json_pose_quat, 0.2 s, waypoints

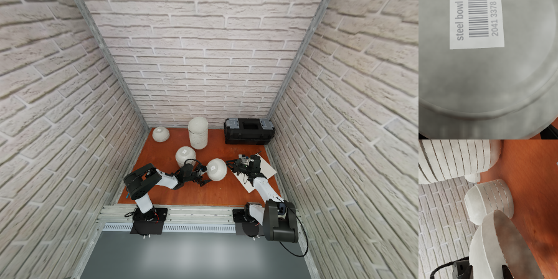R 282 -180 153, 49 82 -30, -28 -18 -94, 23. L 243 -45 65, 32 -86 -40, -95 -32 -6, 93. Camera -112 -50 877, 64 0 -77, 1 -100 1
{"right": {"position": [0.282, -0.180, 0.153], "rotation": [0.578, -0.760, 0.273, -0.115], "gripper": 0.023}, "left": {"position": [0.243, -0.045, 0.065], "rotation": [0.297, 0.669, -0.501, 0.461], "gripper": 0.093}}

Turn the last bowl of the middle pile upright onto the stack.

{"right": {"position": [0.262, -0.145, 0.179], "rotation": [0.630, -0.708, 0.316, -0.036], "gripper": 0.024}, "left": {"position": [0.250, -0.044, 0.122], "rotation": [0.335, 0.622, -0.489, 0.511]}}
